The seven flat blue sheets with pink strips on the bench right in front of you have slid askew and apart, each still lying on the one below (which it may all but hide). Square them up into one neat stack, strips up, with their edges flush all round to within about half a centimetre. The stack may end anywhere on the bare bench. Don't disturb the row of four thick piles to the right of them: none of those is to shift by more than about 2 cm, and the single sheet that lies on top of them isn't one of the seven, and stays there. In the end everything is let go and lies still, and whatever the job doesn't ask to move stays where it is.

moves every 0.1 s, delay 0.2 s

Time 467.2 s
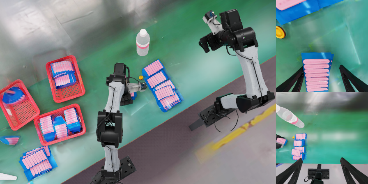C576 R581782380475589539586502551095 L491855334520598498517495402089

L516506511505503494500
L516505511505503494500
L516506511505503494500
L516506511505503494500
L516506511505503494500
L516506511505503494500
L516506512505503494500
L516506511505503494500
L516506511505503494500
L500500500500500500500
hold
L501500502
L501500502
L501493502
L501485502
L501479502
L501473502
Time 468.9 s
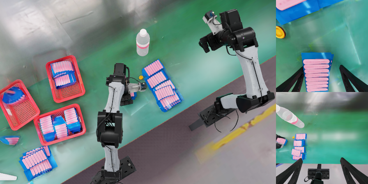C576 R581782380475589539586502551095 L491855333520598499517495402089

L505474510505502498500
L508475519510502496500
L511477525513503495500
L511478526513503495500
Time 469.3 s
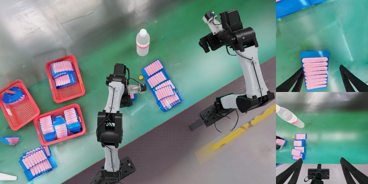C576 R581782380475589539586502551095 L491853330519598492517489402089

L513479527514503495500
L515481529514503494500
L517482530514503493500
L517483531514502493500
L515482531514502493500
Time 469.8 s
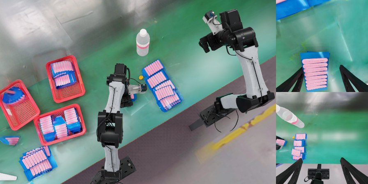C576 R581782380475589539586502551095 L491854330519598492516489402089

L514482530513502493500
L514481529513502494500
L513481529513502494500
L512482527513502494500
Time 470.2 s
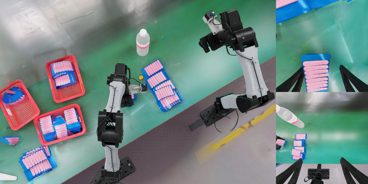C576 R581782380475589539586502551095 L492854330521598492516489402089

L512482527513501495500
L510482524512501495500
L507484519510501497500
L503488512506501498500
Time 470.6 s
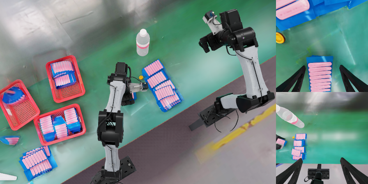C576 R581782380475589539586502551095 L494853333523597497515493401089

L500490506504500499500
L499492502
L499494500
L498495499
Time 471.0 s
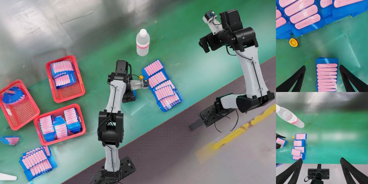C576 R581782380475589539586502551095 L496851337526597502514498401089

L498498498
L498501497
L499502497
L499502497
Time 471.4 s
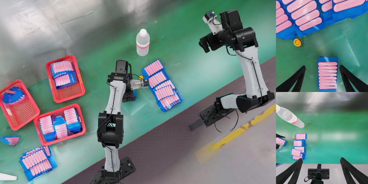C576 R581782380475589539586502551095 L496849338526596504514500401089

L499502497
L499502497
L500502498
hold
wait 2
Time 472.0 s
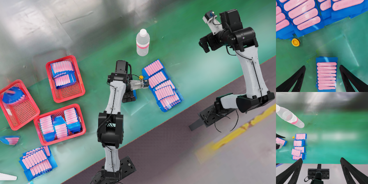C576 R581782380475589539586502551095 L496850337526597503514499401089

L499501495
L500503491
L500506489
L500508492
L500510498
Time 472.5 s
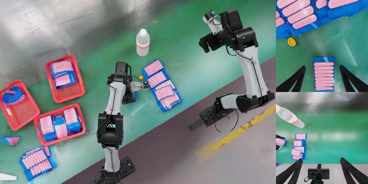C576 R581782380475589539586502551095 L496850335526597502514498401089

L500512502
L501511506
L500513506
L500512505501500501494
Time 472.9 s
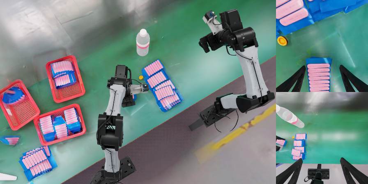C576 R581782380475589539586502551095 L495853332526597502514498401089

L500512503500500501494
L500511502499500501488
L500511500498500501492
L500511500498500501490
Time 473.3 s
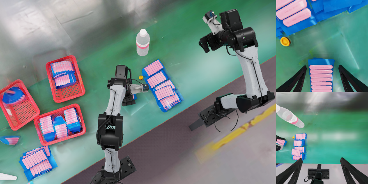C576 R581782380475589539586502551095 L496853334526596504514500401082

L500511500498500501493
L500511499498500501491
L500509499498500501495
L500505499499500501493
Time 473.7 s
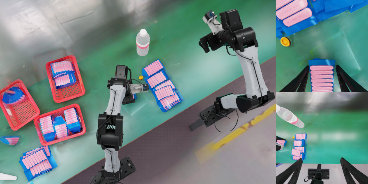C576 R581782380475589539586502551095 L496854334526596504514500401069

L500504499499500500495
L500504499499500500493
L499504499499500500495
L499504500499500500494
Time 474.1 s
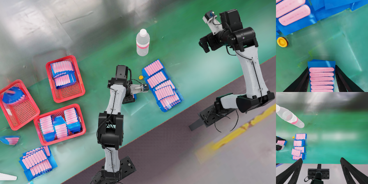C576 R581782380475589539586502551095 L496855334526597503514500401061

L499504500
L499501500499500500504
L499499500499500500505
L499496500499500500513
